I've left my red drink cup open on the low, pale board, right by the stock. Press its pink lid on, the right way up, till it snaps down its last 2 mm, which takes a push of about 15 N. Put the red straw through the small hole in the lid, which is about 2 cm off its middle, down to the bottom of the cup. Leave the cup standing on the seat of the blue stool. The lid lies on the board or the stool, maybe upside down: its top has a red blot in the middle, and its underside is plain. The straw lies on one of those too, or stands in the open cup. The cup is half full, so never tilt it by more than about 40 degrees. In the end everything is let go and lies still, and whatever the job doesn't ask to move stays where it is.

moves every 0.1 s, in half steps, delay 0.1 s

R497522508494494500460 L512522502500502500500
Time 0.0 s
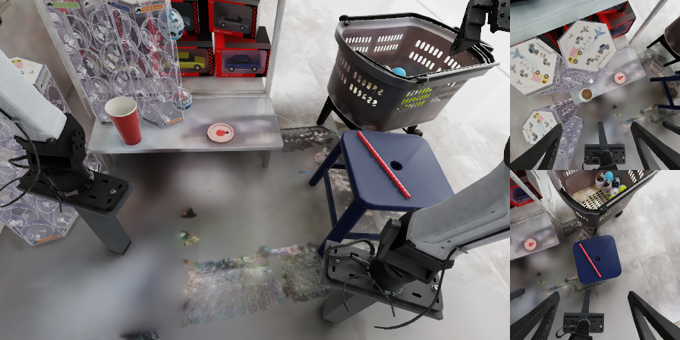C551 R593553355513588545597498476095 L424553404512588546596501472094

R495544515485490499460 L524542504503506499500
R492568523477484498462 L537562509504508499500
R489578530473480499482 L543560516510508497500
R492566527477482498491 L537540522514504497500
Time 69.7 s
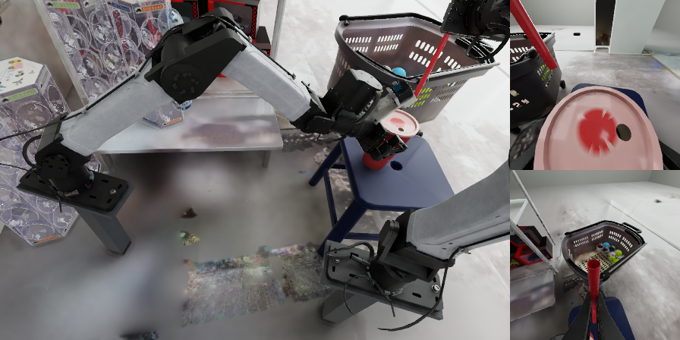C551 R600555392522546586597499475009 L589609368592534518518501402094

L485536499497498514500
L488532498498498512500
R497484490497492501492 L476520496498500510500
R494470481497482501492 L466506494499500508500
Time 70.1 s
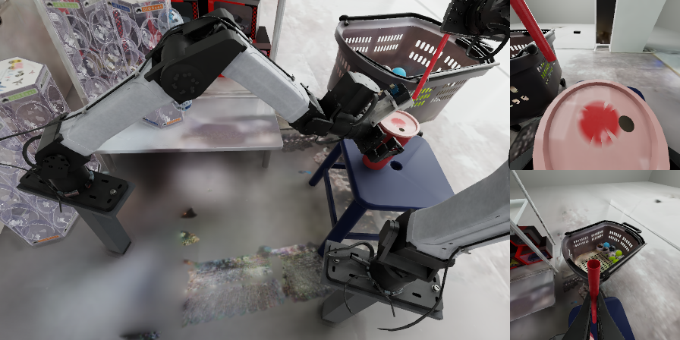C551 R600555392522546586597500476009 L588612368591537518519501402094

R485458465498470506492 L450484490
R471454451500460506492 L447436489500504494500
R447472434499450508492 L450396492502510482500
R428486423500442511492 L453380494505516474500
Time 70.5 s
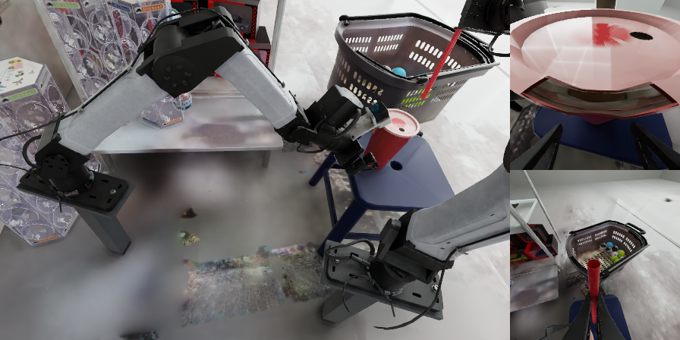C551 R601551387513547587599502485009 L577623365586548517519501402094

R434494442501452509492 L476394496505516474500
R432514448500456511492 L477420500504522476500
R436536453500458513492 L478438501506526479500
R441544451498462512492 L472450496504530482500
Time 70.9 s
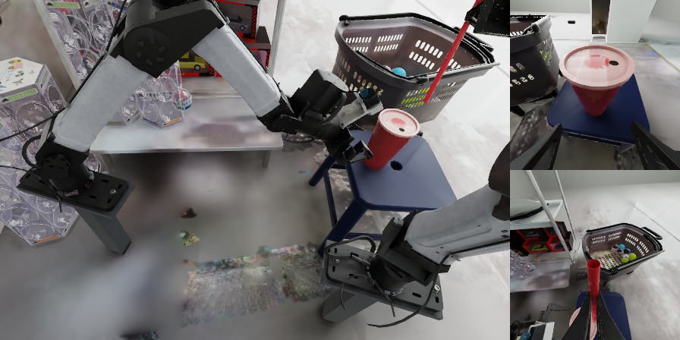C551 R595548379494545589600504504009 L570615365590543512513500401094

R452536457500468511492 L476444496505534481500
R455526467504472508492 L485434495506534477500
R459522472504476508492 L488430491507534475500
R466520477504480506492 L491434490506530477500
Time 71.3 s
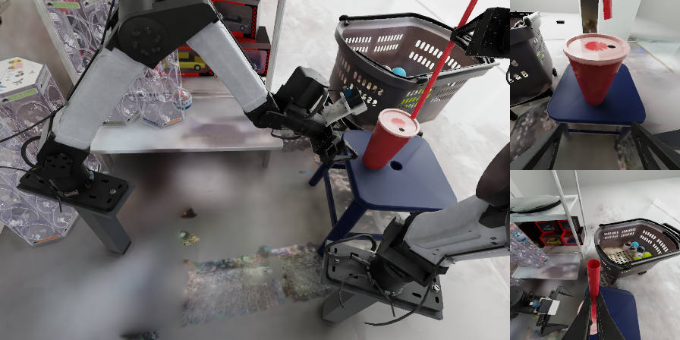C551 R590554373481545587598508517009 L564616366591542501502498400094

R474514484502484505492 L493438489506528479500
R478512485502488505492 L493440491507526481500
R481512489502490505492 L490442492507526481500
R483512489501492504492 L492442493507522481500
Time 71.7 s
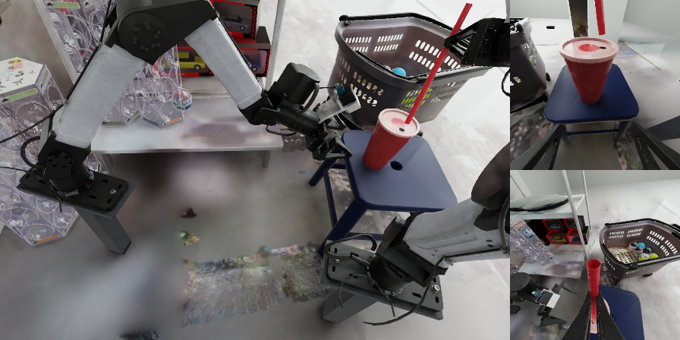C551 R588557372476544587597509522009 L562616365592538491492498400094

R486506493501494503492 L494444494506520483500
R489500494504494501492 L496444494506518483500
R489500494503494503492 L498444493506514483500
R489500494503494503492 L499446496505512485500
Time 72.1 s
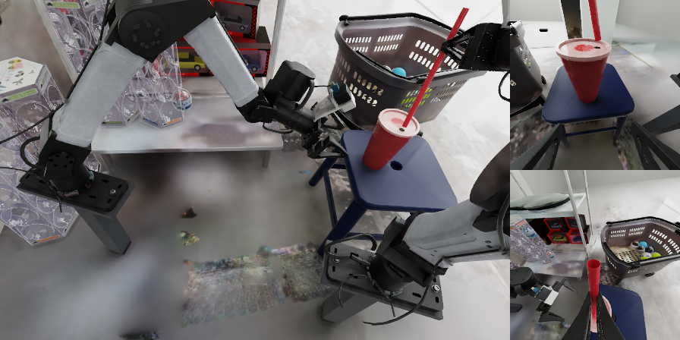C551 R588558371475544586597510523009 L560616365592536486485498401094

R489498494501494503492 L503446497505508485500
R491498497 L505444498505508485500
R493500495 L504446499507506488500
R495500496 L504448499507506488500
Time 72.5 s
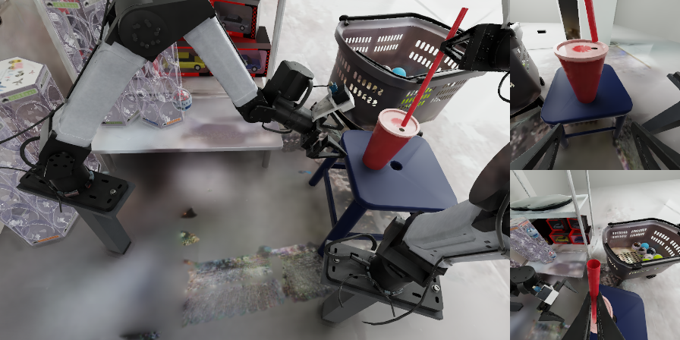C551 R587558371473543586596510525009 L560615365592535484483498401094

R497502497 L504454501504506489500
R497504497 L502468501503504492500
R498504499 L502488501
R500502500
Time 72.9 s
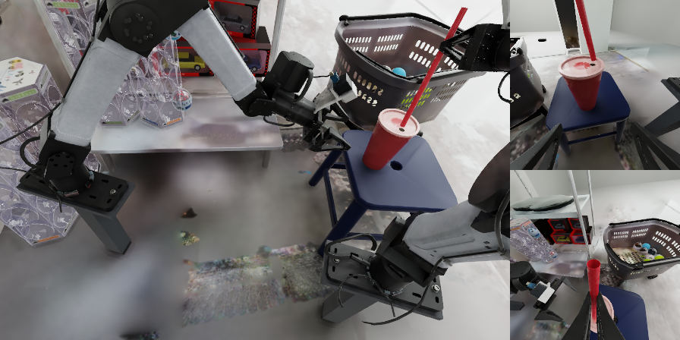C551 R586557371472543586596511526009 L560609365593531482481501402094

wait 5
R506500500500504500492
R511500498
R511500498
R514500497500506500492 L500504500
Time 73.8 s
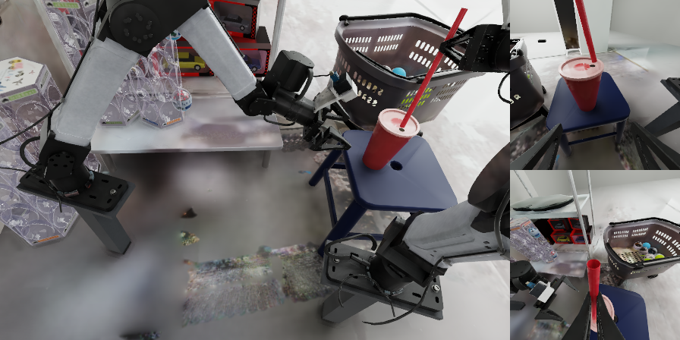C551 R587558370473543586596511525009 L560608365594530482481502402094

R509500499 L500506500
R506500500 L500506500
R504500499 L500506500
R504500499 L500506500
R504500499 L498506499
L500506500
L500506500
L500504500
L500504500
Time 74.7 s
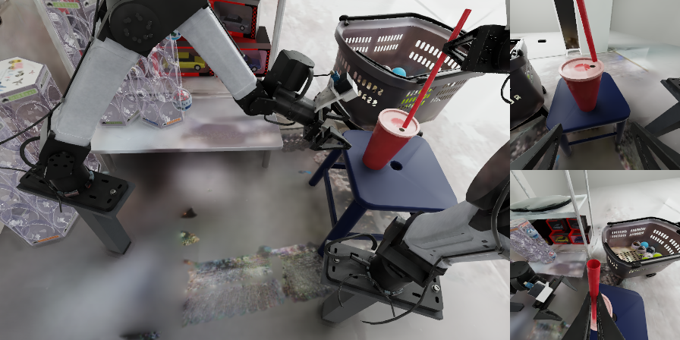C551 R588558370474543586597511524009 L560608365594530482481502402094

L500504500
L499504502
L499504502
L499504502
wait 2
R501504503
R502510505497500501492
R504514506497500503492
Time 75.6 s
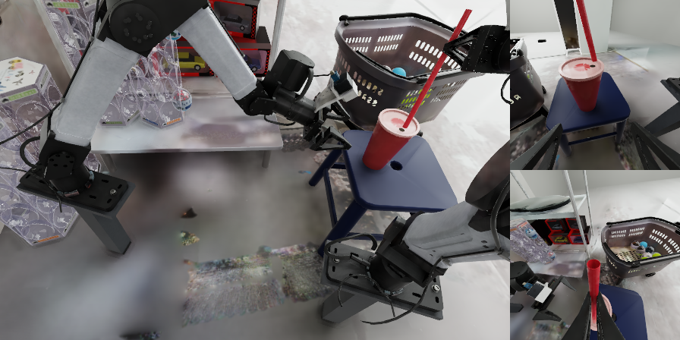C551 R588558370475543587597511523009 L560608365594531482481501402094

R505516508494500504492
R505520508494498506492
R507522509494498506492
R505520510494498506492
